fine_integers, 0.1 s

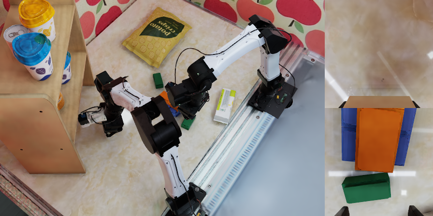R 177 -6 69, 11 -5 -99, 3 -100 5, 63. L 390 227 52, 20 25 -95, 81 -59 2, 63. Camera -135 607 1170, 31 -43 -85, -80 -59 1
17722,-580,6855,30858,472,1618,6277,38965,22739,5186,-26518,-13580,-4413,6289

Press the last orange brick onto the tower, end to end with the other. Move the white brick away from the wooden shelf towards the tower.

17620,492,7381,31231,1285,3558,6356,37331,20769,5137,-27297,-11984,-4207,5130
